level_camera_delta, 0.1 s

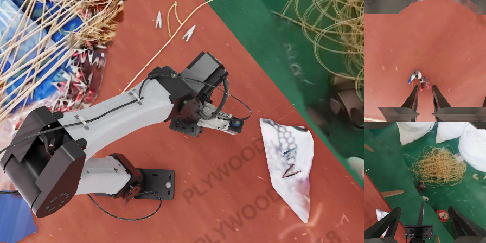R 366 518 257, 3 86 51, 100 0 -6, 92. L -158 828 163, -1 100 -1, -33 -1 -95, 29. Camera 844, -23 96 18, 97 23 0

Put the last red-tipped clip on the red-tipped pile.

R500500500500500500500 L500503500499500500495
